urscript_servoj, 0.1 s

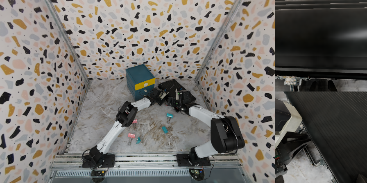R joints 10 88 47 -5 2 14, 401 -241 118, 71 9 -70, -2 -99 -14, 89. L joints -44 155 124 -7 11 11, 488 -187 25, 45 -67 -59, -84 -54 -3, 12. Camera -123 51 877, 64 0 -77, -1 -100 -1
servoj([0.1665, 1.5325, 0.8272, -0.0811, 0.0296, 0.2514]) # right
rq_move(1) # right
servoj([-0.7646, 2.7097, 2.1692, -0.1160, 0.1998, 0.1833]) # left
rq_move(221) # left

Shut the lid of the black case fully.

servoj([0.1777, 1.5868, 0.7623, -0.0271, 0.0518, 0.2818]) # right
rq_move(0) # right
servoj([-0.7644, 2.7201, 2.1494, -0.1748, 0.1934, 0.1896]) # left
rq_move(225) # left
